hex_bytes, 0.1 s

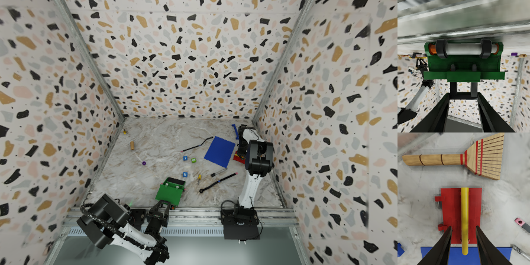R 340 831 496, 24 97 -9, -42 2 -91, 41. L -147 784 179, 22 30 93, -97 1 23, 47. Camera 872, 3 76 64, 100 -4 0

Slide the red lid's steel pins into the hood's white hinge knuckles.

8008008008008008008C8800800800800800800F91
